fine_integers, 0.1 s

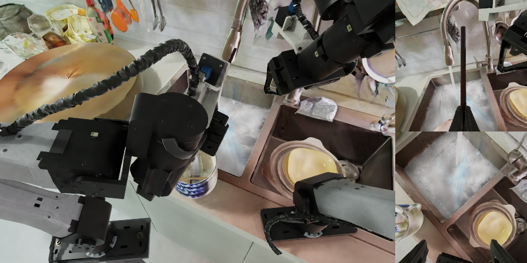R 189 -178 422, 48 17 -86, 28 -96 -4, 70. L 136 -28 447, 86 -49 -16, -51 -83 -21, 5. Camera -165 11 722, 64 -2 -77, -8 -100 -3
18874,-17807,42225,-28975,-3953,-7923,7007,13604,-2844,44716,21039,-8107,19015,540

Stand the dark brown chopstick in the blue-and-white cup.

18231,-18727,41833,-29696,-3518,-7340,7012,13002,-3629,42735,20541,-6905,19810,0
